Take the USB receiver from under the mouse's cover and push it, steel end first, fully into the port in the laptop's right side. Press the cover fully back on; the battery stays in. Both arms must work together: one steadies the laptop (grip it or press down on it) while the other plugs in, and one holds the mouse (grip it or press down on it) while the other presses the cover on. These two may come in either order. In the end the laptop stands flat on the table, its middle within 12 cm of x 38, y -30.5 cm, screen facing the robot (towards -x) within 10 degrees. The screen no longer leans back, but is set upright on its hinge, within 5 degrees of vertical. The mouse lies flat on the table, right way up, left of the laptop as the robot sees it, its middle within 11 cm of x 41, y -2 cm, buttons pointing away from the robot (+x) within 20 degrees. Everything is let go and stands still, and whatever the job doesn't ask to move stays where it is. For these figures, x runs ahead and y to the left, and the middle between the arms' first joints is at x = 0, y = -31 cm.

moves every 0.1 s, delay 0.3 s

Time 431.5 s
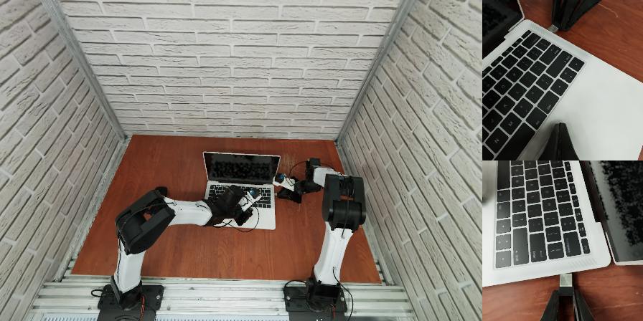C550 R547715382435574514521500598013 L517711363561569538553499415000

R496500500 L498503499
R496500500 L498503499
R496500500 L498503498
R497500500 L498503498
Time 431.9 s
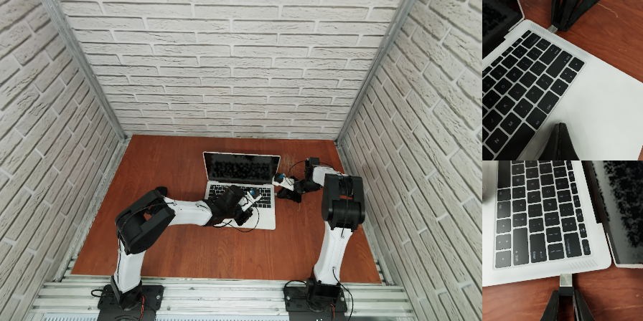C550 R547715382436575513520500598013 L517711363561569538553499415000

R497500500 L498503498
R498500500 L498503499
R498500500 L498503499
R498500499 L498503499
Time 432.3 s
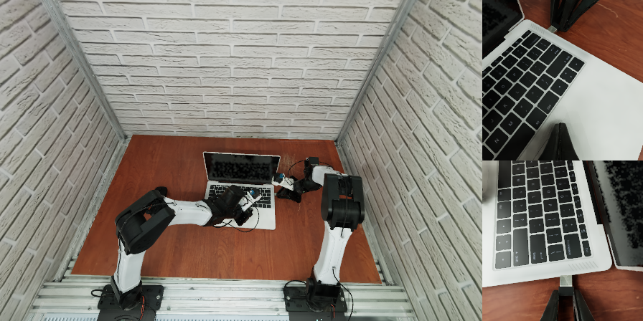C550 R546715382436576512519500598013 L517711363561569538553499415000

R498500499 L498503498
L498503498
L498503499
L498503499
L498503499
L498503498
R498499500500498501500 L498505498
R498498500500496501500 L497507497
R497498500500495501500 L497509496
R497497500501494502500 L496511496
R497496500501495501500 L496511496
R497496500500495501500 L496510496
R496495501500495501500 L496510496
R496494501500495501500 L496511496
